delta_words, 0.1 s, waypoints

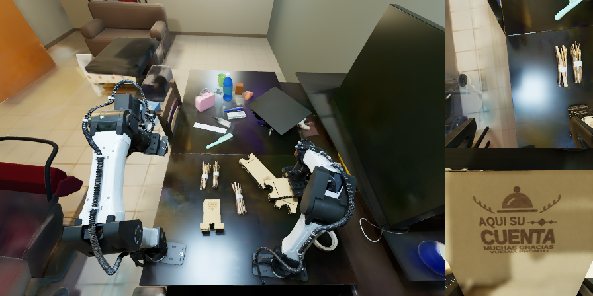R 342 741 395, 0 100 -2, 15 -2 -99, 93. L -235 502 411, 6 90 43, 100 -2 -10, 94. Camera 798, 3 77 64, 100 -3 0

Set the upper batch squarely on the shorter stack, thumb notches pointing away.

R left 1 up 24 near 2 tipaway 0 open 1 L right 0
